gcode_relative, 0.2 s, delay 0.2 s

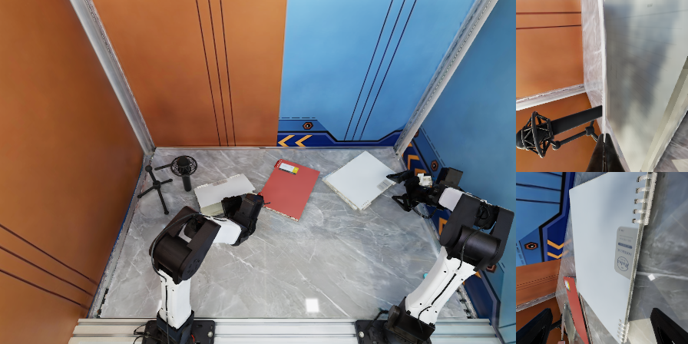R 471 -434 82, 69 44 -58, -45 -38 -81, 94. L 423 197 71, 81 44 -39, -37 -12 -92, 2. Camera -111 77 890, 63 0 -77, 0 -100 0

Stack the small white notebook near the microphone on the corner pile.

T1 G91 G1 X-13.3 Y16.0 Z7.4 A0.6 B-0.1 C3.7 S93.9
T2 G91 G1 X-24.6 Y2.1 Z1.3 A-0.1 B-0.1 C-4.3 S0.0
